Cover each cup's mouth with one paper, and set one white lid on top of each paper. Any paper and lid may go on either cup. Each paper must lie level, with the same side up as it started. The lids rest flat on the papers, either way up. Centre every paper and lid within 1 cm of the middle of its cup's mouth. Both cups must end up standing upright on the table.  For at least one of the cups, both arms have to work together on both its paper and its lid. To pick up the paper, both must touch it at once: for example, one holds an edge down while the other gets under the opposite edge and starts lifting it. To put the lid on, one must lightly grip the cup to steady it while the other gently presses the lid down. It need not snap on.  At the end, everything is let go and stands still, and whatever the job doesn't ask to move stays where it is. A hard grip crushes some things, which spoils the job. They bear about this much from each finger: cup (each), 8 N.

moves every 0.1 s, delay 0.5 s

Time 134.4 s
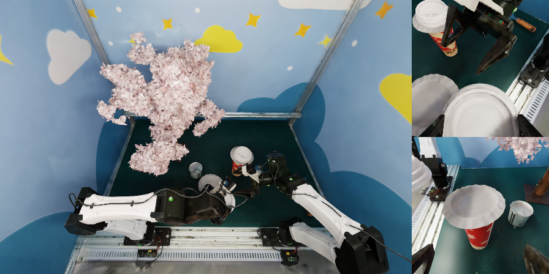C551 R535673327405532502503503600091 L521657305561566543559498419071

R490517503502496505500 L486521507497511503500
R492515501502497504500 L491519504497511502500
R494511499502497503500 L497515500497510501500
R496510498501497502500 L500512499497508500500
R497511497 L501511499497507500500
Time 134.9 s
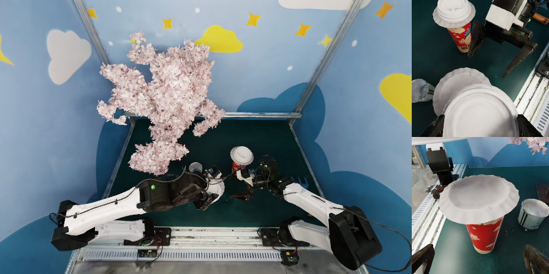C551 R530683327404528495496505600091 L509659315559569541556501417071

R497512496500498501500 L500511500497506500500
R498512496 L500511501498505500500
R498513495 L500511500498505499500
R499513495498498501500 L500511500497505499500
R498514495 L500510500497505499500
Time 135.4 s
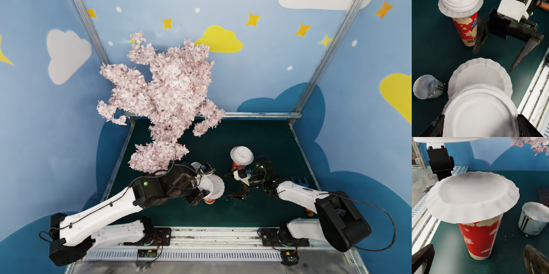C551 R528686328403525492493502600091 L503663319559571538552502415071

R499512495 L503509499497505499500
R500509494 L505509497497505499500
R501507494 L507508496497504499500
R501508493 L507508496497504499500
R501509493 L506507496497503498500
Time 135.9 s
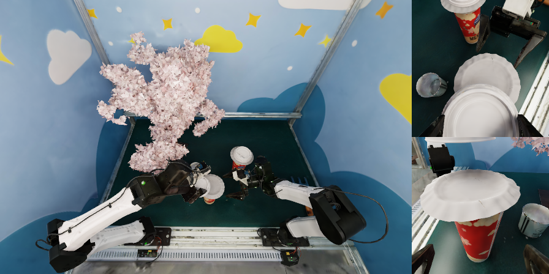C551 R526688329403523491491501600091 L500664321559572537551503414071

R501509493 L506507496497503498500
R501508495 L505506497498502499500
R501505498 L504502499
R500502499 L503500500
L502501500
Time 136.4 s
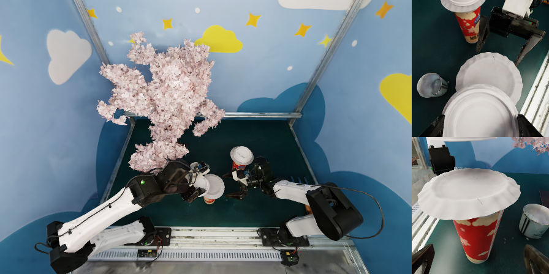C551 R526688329403522490490501600091 L500665322559572537550503413071

L501502500
L500502500
hold
hold
hold
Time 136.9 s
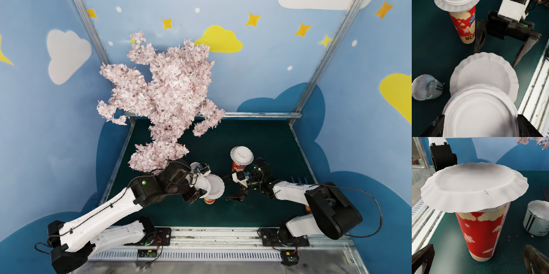C551 R526690328403523489490503599091 L501666321561571534548501412071

R488500501500500503500
R477500501500500506500
R479500502500501506500
R479495507501503507500
R480489510504505509500
R480490509504504508500
R482491508503504508500
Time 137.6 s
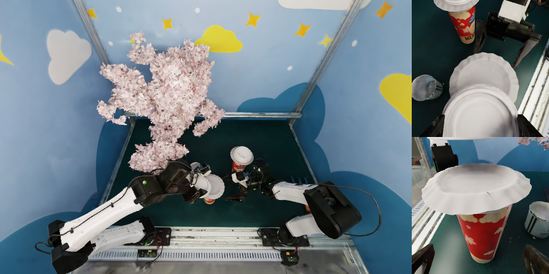C551 R526690327403522489489503599091 L501666321561571534548501412071

R485490509503505507500
R487491509503505507500
R488491508503505506500
R491492509503504505500
R491492508503504504500
